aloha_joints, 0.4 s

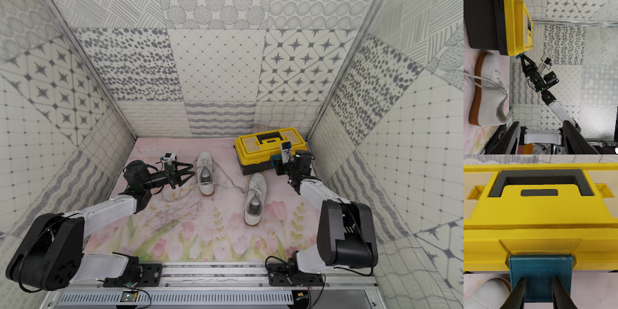R joints -5 90 49 8 -16 -9, 446 -299 149, 82 21 -53, 23 -97 -2, 30. L joints -11 83 36 44 59 -88, 328 101 241, 35 -94 -2, 4 -1 100, 47. Camera -43 -61 800, 63 -1 -78, 0 -100 1
[-0.184, 1.449, 0.623, 0.760, 1.028, -1.529, 0.52, -0.088, 1.566, 0.860, 0.136, -0.286, -0.162, 0.33]

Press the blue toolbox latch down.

[-0.184, 1.449, 0.623, 0.760, 1.028, -1.529, 0.53, -0.070, 1.624, 0.849, 0.182, -0.252, -0.165, 0.33]
